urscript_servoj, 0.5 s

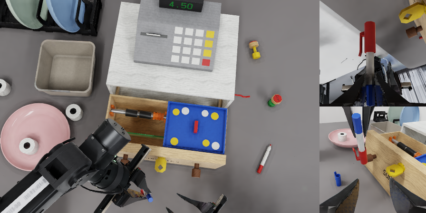R joints 75 39 14 10 20 -3, 143 -48 160, 58 76 -28, 81 -58 11, 39. L joints -41 85 78 -67 39 -100, 161 24 203, -26 -61 -75, 83 -54 15, 9. Camera 160 5 907, 28 0 -96, 6 -100 2
servoj([1.3095, 0.6755, 0.2393, 0.1723, 0.3541, -0.0440]) # right
rq_move(140) # right
servoj([-0.7220, 1.4767, 1.3621, -1.1676, 0.6771, -1.7404]) # left
rq_move(227) # left

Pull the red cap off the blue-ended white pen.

servoj([1.2501, 0.7638, 0.2443, 0.2795, 0.2380, -0.1174]) # right
rq_move(142) # right
servoj([-0.7162, 1.5108, 1.3344, -1.0619, 0.7845, -1.7842]) # left
rq_move(255) # left
